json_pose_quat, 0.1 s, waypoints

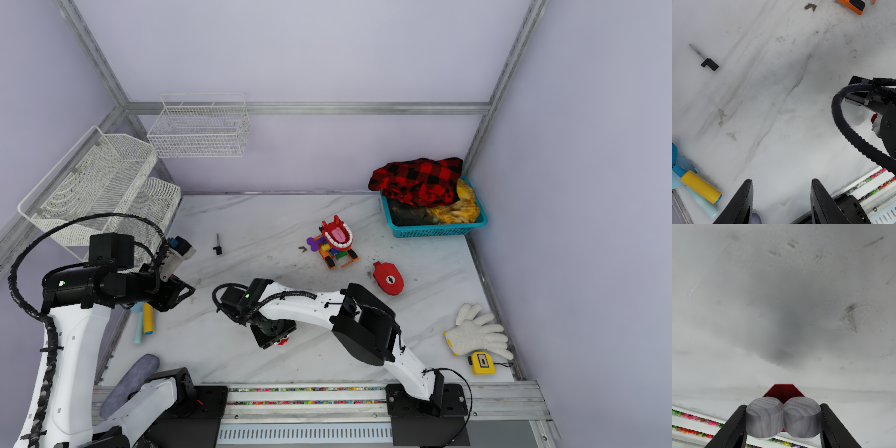R 151 78 60, 1 -6 -100, 53 -84 5, 48. L 205 283 251, 43 -25 -87, -50 -86 0, 39. Camera -105 -70 883, 62 -1 -79, -1 -100 1
{"right": {"position": [0.151, 0.078, 0.060], "rotation": [0.029, 0.960, 0.278, -0.001], "gripper": 0.048}, "left": {"position": [0.205, 0.283, 0.251], "rotation": [0.065, 0.933, -0.251, 0.250], "gripper": 0.039}}

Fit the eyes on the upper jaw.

{"right": {"position": [0.182, 0.036, 0.082], "rotation": [0.030, 0.985, 0.158, 0.057], "gripper": 0.004}, "left": {"rotation": [0.066, 0.933, -0.252, 0.248], "gripper": 0.038}}
